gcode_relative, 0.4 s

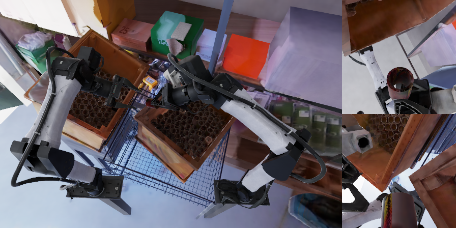R 218 55 1164, 13 78 -62, 24 -63 -74, 28. L 225 128 1175, 1 -88 -48, 86 -24 46, 54. Camera -179 0 1715, 54 1 -84, 4 -100 1

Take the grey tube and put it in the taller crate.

T1 G91 G1 X-0.2 Y-0.2 Z-0.3 A0.0 B0.0 C0.0 S0.0
T2 G91 G1 X0.1 Y-9.0 Z-5.0 A0.1 B0.3 C0.2 S55.0
